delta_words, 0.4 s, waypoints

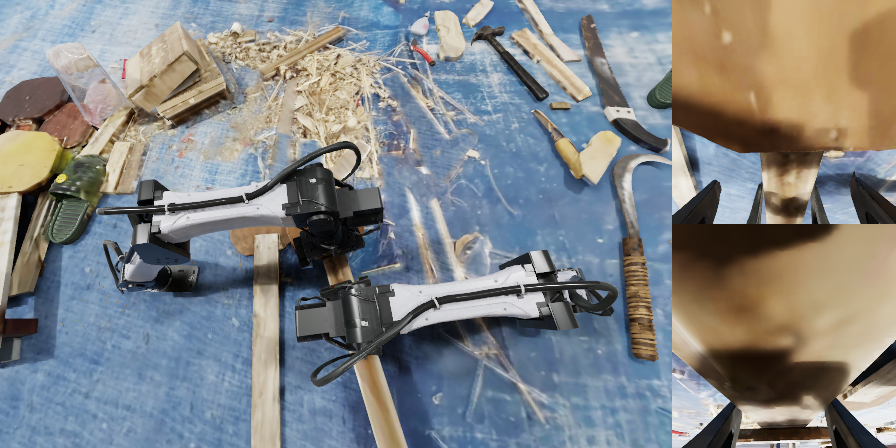R -3 621 63, -13 93 34, -96 -3 -29, 58. L -30 589 134, 5 98 -18, 94 1 33, 91. Camera 712, -3 94 33, 100 3 0

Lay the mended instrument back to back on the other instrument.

R left 2 down 16 near 3 tipnear 1 ccw 1 tipright 2 close 41 L right 5 down 7 near 9 cw 1 open 1
